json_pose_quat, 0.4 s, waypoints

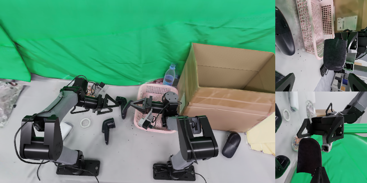R 270 -17 183, 10 99 -2, 3 1 100, 3. L 260 81 161, 6 -90 -43, -13 -44 89, 92. Camera -109 -40 877, 55 0 -84, 4 -100 2
{"right": {"position": [0.270, -0.017, 0.183], "rotation": [0.028, 0.046, 0.711, 0.701], "gripper": 0.003}, "left": {"position": [0.260, 0.081, 0.161], "rotation": [0.528, 0.846, -0.040, 0.061], "gripper": 0.092}}

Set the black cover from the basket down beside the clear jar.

{"right": {"position": [0.271, -0.017, 0.184], "gripper": 0.000}, "left": {"position": [0.261, 0.067, 0.179], "rotation": [0.564, 0.821, -0.052, 0.074]}}
